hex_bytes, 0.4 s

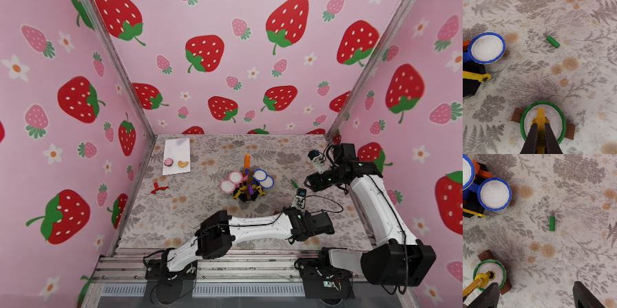R 339 682 410, -22 89 40, 90 2 44, 71. L 248 751 310, 19 70 69, 96 1 -27, 8. Camera 886, -1 78 63, 100 1 0

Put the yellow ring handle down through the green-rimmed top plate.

8008008008008008003F67FC7FC808800800800FFF
